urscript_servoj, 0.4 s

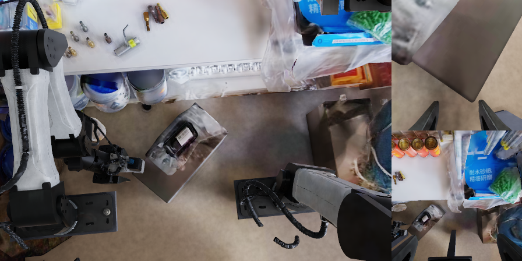R joints -13 76 97 -84 -6 -10, 272 -274 617, 46 0 -89, -2 -100 -1, 94. L joints 0 165 32 30 34 103, 106 135 71, -19 -55 -81, -98 19 9, 48. Camera 7 -12 1021, 20 -6 -98, -9 -100 4
servoj([-0.2298, 1.3344, 1.6966, -1.4637, -0.1057, -0.1812]) # right
rq_move(0) # right
servoj([-0.0025, 2.8815, 0.5657, 0.5204, 0.5859, 1.7977]) # left
rq_move(123) # left

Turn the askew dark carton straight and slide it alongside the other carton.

servoj([0.0006, 2.8868, 0.5685, 0.4863, 0.5942, 1.8057]) # left
rq_move(126) # left
